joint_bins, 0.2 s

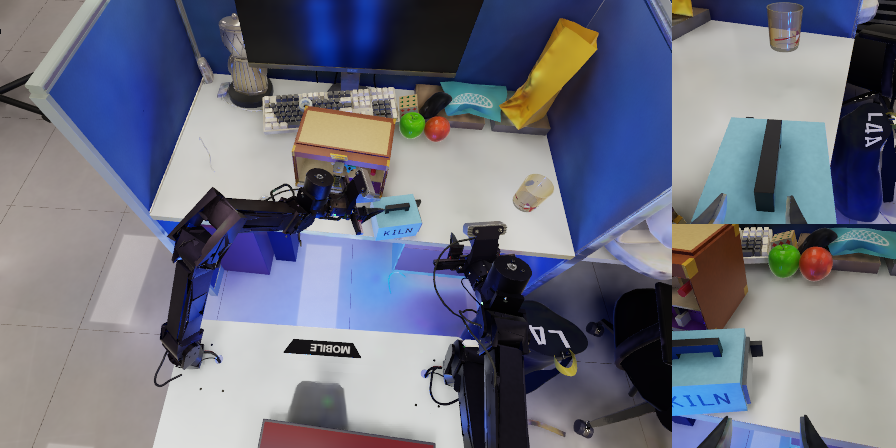R joints -8 26 24 -17 -17 -5, 260 -292 192, 92 15 -35, 15 -99 -1, 31. L joints -39 121 71 29 34 11, 379 -116 118, 26 -93 -28, -96 -28 3, 31. Camera -118 -21 908, 48 1 -88, 6 -100 2

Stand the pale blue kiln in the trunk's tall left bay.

128 129 128 128 127 128 92 129 138 131 133 134 130 90
